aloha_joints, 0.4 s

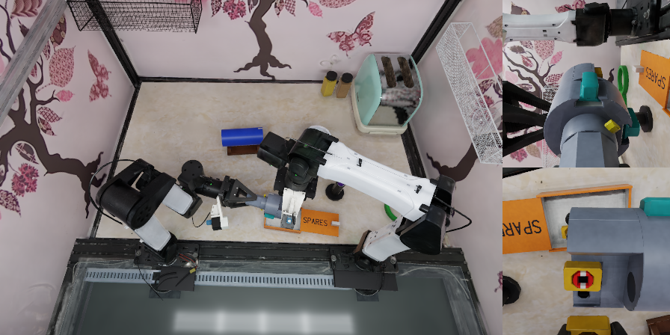R joints 61 89 85 -84 1 -108, 144 -71 192, 4 1 -100, 23 97 2, 23. L joints -29 96 13 81 76 92, 141 39 148, -26 -97 -2, 2 2 -100, 34. Camera -130 20 875, 46 3 -89, 3 -100 -2
[-0.500, 1.668, 0.229, 1.420, 1.322, 1.600, 0.36, 1.061, 1.557, 1.487, -1.468, 0.026, -1.886, 0.25]

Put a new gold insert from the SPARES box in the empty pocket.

[-0.500, 1.668, 0.229, 1.420, 1.322, 1.600, 0.00, 1.055, 1.545, 1.457, -1.449, 0.016, -1.887, 0.00]
